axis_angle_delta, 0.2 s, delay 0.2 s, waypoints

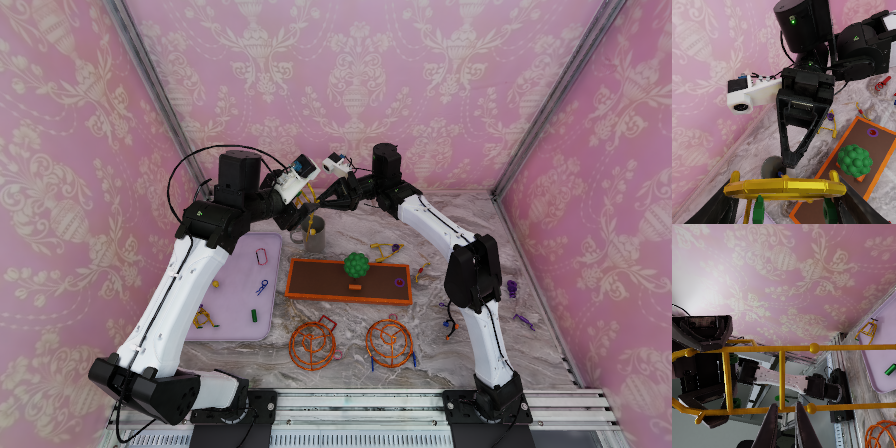R 387 94 338, -39 92 -1, 28 11 -95, 14. L 347 127 400, 65 -59 -47, -75 -59 -30, 66. Camera -120 58 882, 63 0 -78, 0 -100 0

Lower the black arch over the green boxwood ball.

right position: 0.3 -0.1 -0.1; rotation: -0.18 0.22 -0.96 0.7; gripper: 1.3
left position: 0.0 0.1 0.0; rotation: 0.53 -0.72 0.45 0.3; gripper: 2.5
